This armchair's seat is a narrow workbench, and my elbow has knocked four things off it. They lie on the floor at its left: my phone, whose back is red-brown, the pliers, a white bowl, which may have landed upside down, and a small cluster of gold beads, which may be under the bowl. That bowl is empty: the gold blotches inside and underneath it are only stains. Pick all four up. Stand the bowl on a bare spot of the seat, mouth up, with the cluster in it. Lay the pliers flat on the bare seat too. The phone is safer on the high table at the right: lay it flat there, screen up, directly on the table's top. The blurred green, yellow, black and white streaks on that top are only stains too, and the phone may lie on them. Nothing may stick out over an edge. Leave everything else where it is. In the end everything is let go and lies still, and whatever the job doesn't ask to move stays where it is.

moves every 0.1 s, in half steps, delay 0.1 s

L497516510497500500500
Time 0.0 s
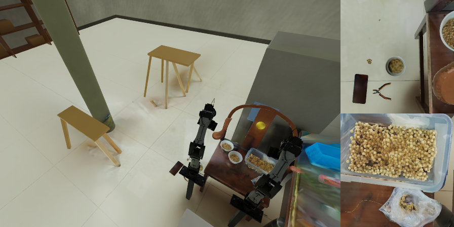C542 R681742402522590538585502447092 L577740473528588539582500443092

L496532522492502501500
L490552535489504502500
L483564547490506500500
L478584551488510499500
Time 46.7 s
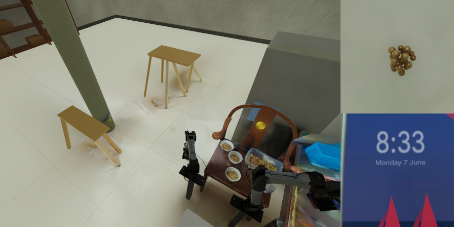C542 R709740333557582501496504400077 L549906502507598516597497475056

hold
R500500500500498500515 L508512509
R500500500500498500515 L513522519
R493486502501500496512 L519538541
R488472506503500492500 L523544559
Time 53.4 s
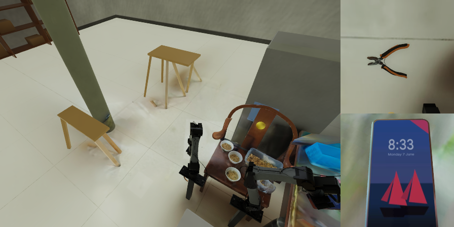C542 R699726333571571501496504400091 L555855478506600499585495447023

L513366428509528504490
L516378417510528503490
L521386411512530504490
L531396401513532499490
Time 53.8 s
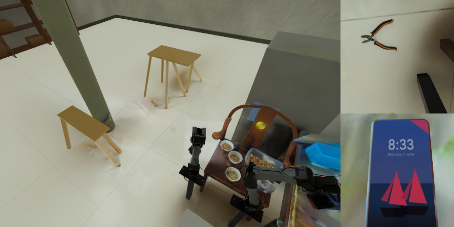C542 R699726333571571501496504400091 L558830461504600499575496434023

L539404397511532495490
L550408405514534491490
L562408416517536487490
L571416421515534489490
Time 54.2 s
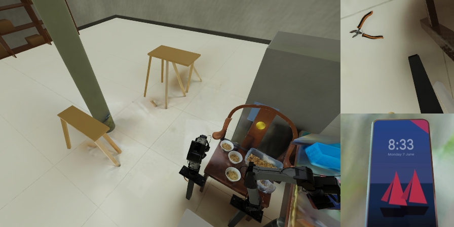C542 R699726333571571501496504400091 L565813443505600502558498418023

L576420427513532489490
L593424442509526492490
L604430450504520495490
L624438452505514494490
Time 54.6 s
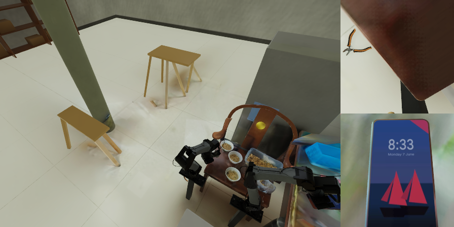C542 R699726333571571501496504400091 L578801428509600502532499405023

L634446452505510494490
L641458450506506492490
L648464450507504490490
L636486451508502493490
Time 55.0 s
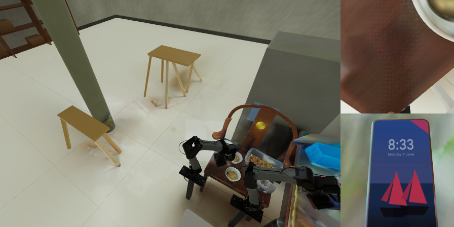C542 R699726333571571501496504400091 L600795417507600500516499401023

L626502454508500493490
L588530465507498498490
L559552477506496499490
L528564489503494500490
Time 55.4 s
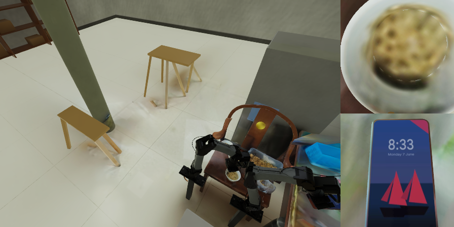C542 R699726333571571501496504400091 L618800409506600501511501401023

L514568495501494498490
L494566501
L487562501
L489544502
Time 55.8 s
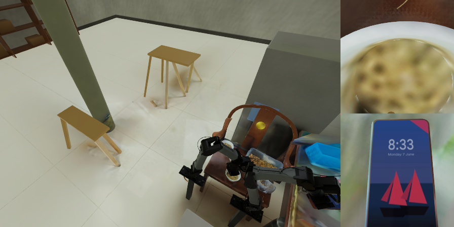C542 R699726333571571501496504400091 L621811408507600502512501401023

L492530501
L494518501
L494512501
L494508501
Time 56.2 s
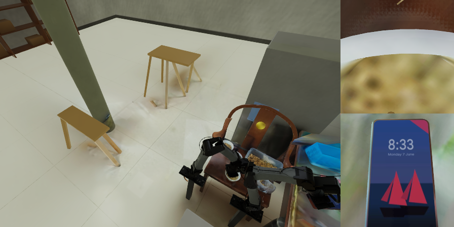C542 R699726333571571501496504400091 L621816408506600502513501401023

L494504501
L496504502
L496502499
L512494501500492490490
L526486502499486484490
L522486501499488487490
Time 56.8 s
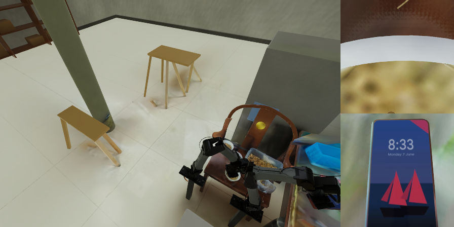C542 R699726333571571501496504400091 L622817408508600502514501401023

L510488500499490492490
L507488500500494493490
L507488500500496493490
L507488500500496493490
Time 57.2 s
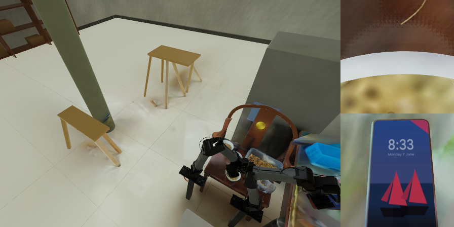C542 R699726333571571501496504400091 L623817408510599502517500401023

L507488500500496493490
L506488499500496493490
L504488501500496493490
L504488501500496493490
L504488501500498493490
L503488500501498496490
L503488500
L503488500501498496490
L503488500501498496514
L503488500501498496511
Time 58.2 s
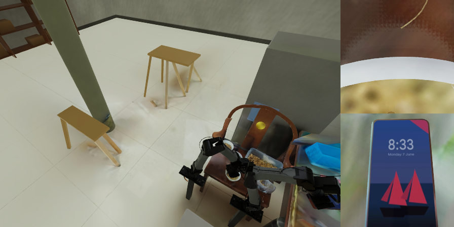C542 R699726333571571501496504400091 L623817408511599502517500401024

L503488500501498496509
L503488500501498496500
L503490500501498496500
L503490502
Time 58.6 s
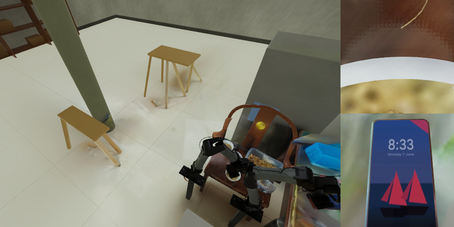C542 R699726333571571501496504400091 L623816408511599502518500402034

L508472506503496492500
L514454508504494488500
L514432505503498490500
L517420500500500490500
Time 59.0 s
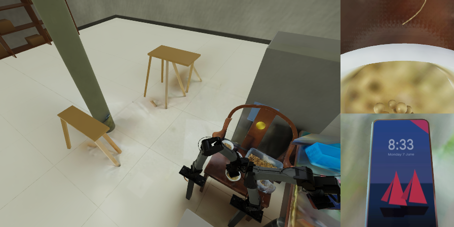C542 R699726333571571501496504400091 L623813408512599502519500402034

L519402504500500490500
L517390510500498490500
L497392518498496489500
L479400522495494489500
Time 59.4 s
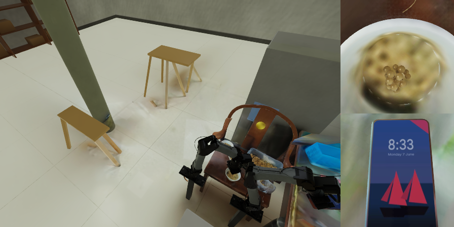C542 R699726333571571501496504400091 L622800408511599502519500402034

L434434533492488497500
L404460539492486501500
L376488543489480505500
L358510545488476506500
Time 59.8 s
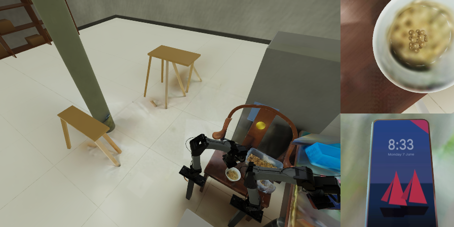C542 R699726333571571501496504400091 L610789414512599502528498404034

L361528547488470506500
L366538543489466505500
L379554550494462505500
L389566557500458507500
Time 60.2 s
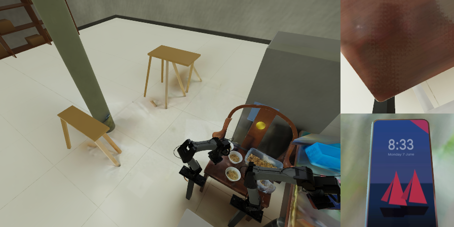C542 R699726333571571501496504400091 L585792423509600500550496413034

L399580557496454512500
L407590556494454515500
L411596556491454516500
L414600556492454514500
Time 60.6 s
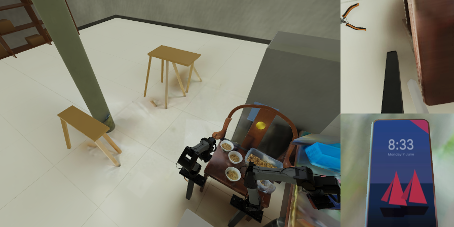C542 R699726333571571501496504400091 L569805434505600501576497435034

L416606553492454514500
L418610547491454513500
L423616538490454510500
L427620528490452507500
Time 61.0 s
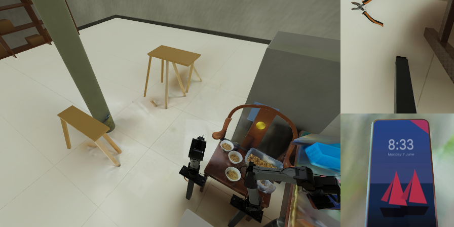C542 R699726333571571501496504400091 L558823446501600500592499462034

L440622528490456503500
L452622532494458498500
L460624520497462498500
L465624517500462497500
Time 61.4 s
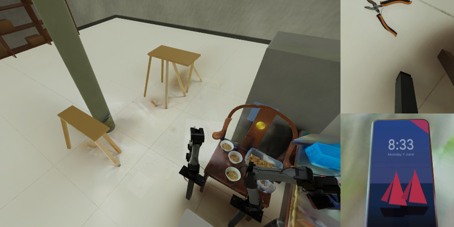C542 R699726333571571501496504400091 L549845454500600500599500485034

L472626507502464497500
L477630498502464497500
L482632487504464495500
L486634482506464495500
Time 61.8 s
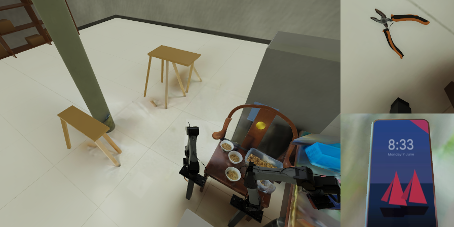C542 R699726333571571501496504400091 L544867457500600505600500503034

L491630476509464494500
L495628469509466494500
L498610469509468494500
L498594469509470494500
